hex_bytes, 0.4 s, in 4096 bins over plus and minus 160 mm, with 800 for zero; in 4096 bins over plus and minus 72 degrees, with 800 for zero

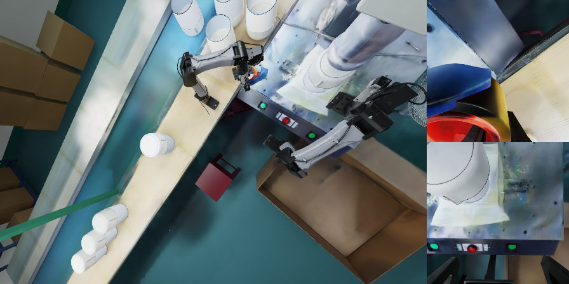R 364 696 136, 24 90 36, 82 0 -57, 92. L -63 862 373, -2 100 -1, -96 -2 -27, 24. Camera 969, -28 96 -2, 96 28 0

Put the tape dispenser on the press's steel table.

8008008008008008000007AA6539BD7FB809919E92
